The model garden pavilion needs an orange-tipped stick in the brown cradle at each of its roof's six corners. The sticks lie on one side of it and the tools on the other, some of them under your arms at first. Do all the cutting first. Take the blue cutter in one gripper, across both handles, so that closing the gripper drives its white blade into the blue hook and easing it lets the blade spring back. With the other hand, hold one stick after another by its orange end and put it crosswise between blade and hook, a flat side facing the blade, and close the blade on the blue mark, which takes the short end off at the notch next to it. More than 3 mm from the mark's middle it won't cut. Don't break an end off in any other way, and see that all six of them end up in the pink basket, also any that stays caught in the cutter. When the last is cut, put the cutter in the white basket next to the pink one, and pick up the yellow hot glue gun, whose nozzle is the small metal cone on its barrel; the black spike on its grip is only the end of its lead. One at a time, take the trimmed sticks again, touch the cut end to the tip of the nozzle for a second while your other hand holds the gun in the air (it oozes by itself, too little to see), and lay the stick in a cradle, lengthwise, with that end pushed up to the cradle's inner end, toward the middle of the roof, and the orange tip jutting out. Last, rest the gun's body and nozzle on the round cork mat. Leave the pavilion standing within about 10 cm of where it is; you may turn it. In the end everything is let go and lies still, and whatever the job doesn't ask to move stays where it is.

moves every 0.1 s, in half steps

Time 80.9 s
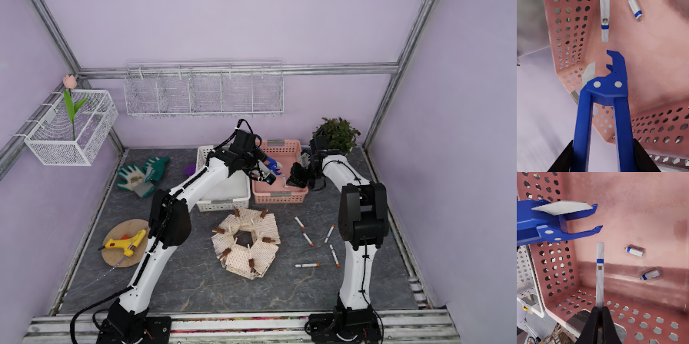C550 R525699401444578527579560490006 L504690422546566560439572468047

R500494506
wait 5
R501502499 L504500496499502499500
R501504499 L510500490497506497500
L514502483494510494500
R501504499 L517504478492512494500
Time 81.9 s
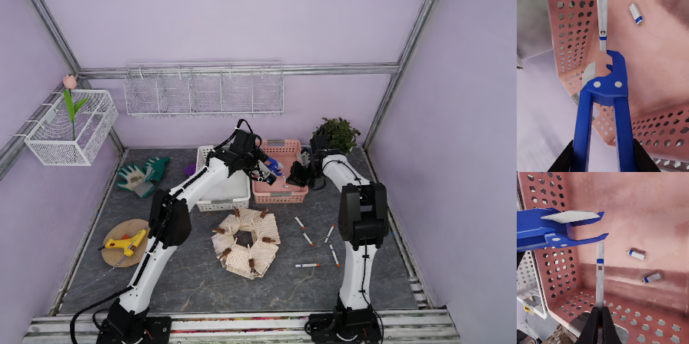C550 R525698402444578528579560491006 L505690421549565558439573469047

R503504497 L519506473489514494500
R503504497 L517508472489514494500
R503504497 L516506473489512494500
R501504496 L514504475490512496500
R501504496 L513506476490512496500
